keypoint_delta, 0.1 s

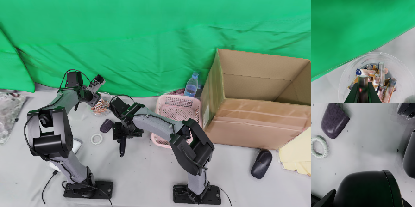R -124 791 343, -27 96 8, 94 25 22, 77. L -284 783 554, 24 80 55, 81 15 -57, 14. Camera 877, 2 84 55, 100 -2 0

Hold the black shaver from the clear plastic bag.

R518487500492476525407479502 L505478488489498507510503491
